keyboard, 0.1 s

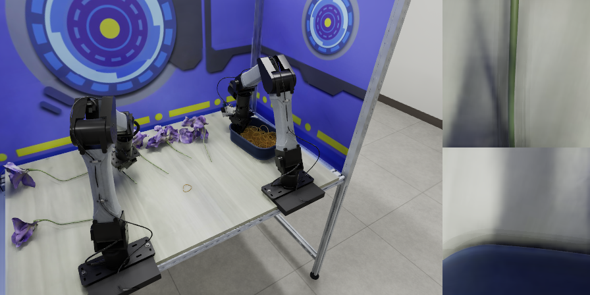R 87 733 1161, -4 100 5, 67 -1 75, 19. L -375 731 895, -26 93 25, 69 0 72, 26. Camera 765, 0 58 82, 100 0 0

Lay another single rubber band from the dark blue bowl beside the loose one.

R> f1 L> f2
